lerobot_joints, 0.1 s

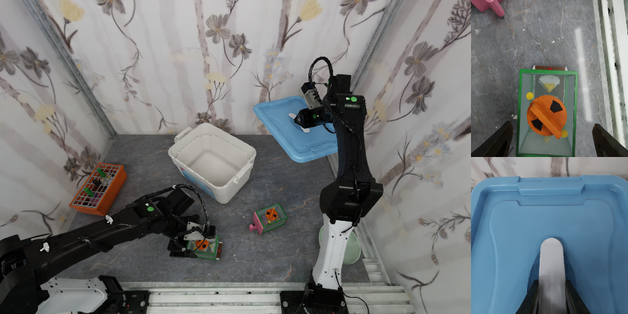R joints -7 129 147 -69 -24 -20, 547 -307 290, 63 33 -71, 40 -92 -7, 26. L joints -45 81 51 -43 22 50, 162 63 94, -6 -45 -89, -99 13 1, 82. Camera -57 -60 803, 63 -1 -77, 0 -100 1
{"right_j1.pos": -7.3, "right_j2.pos": 128.5, "right_j3.pos": 147.0, "right_j4.pos": -69.0, "right_j5.pos": -23.6, "right_j6.pos": -20.4, "right_grip.pos": 28, "left_j1.pos": -45.1, "left_j2.pos": 80.6, "left_j3.pos": 50.5, "left_j4.pos": -43.0, "left_j5.pos": 21.9, "left_j6.pos": 49.9, "left_grip.pos": 88}

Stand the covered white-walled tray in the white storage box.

{"right_j1.pos": -7.3, "right_j2.pos": 128.5, "right_j3.pos": 147.0, "right_j4.pos": -69.0, "right_j5.pos": -23.6, "right_j6.pos": -20.4, "right_grip.pos": 0, "left_j1.pos": -45.1, "left_j2.pos": 83.8, "left_j3.pos": 49.9, "left_j4.pos": -39.6, "left_j5.pos": 22.2, "left_j6.pos": 50.9, "left_grip.pos": 89}
